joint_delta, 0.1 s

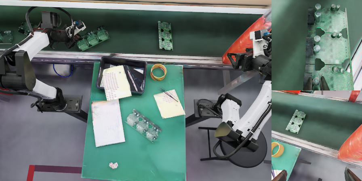R joints -31 43 68 -79 -39 -33, 177 -392 291, 73 30 -62, 32 -95 -8, 82. L joints 0 86 49 -23 30 53, 346 327 94, 44 -49 -75, -84 -53 -15, 11. Camera -198 13 962, 29 1 -96, 4 -100 0

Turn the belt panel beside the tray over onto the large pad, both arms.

R611509483516502555486 L439374422555449533490
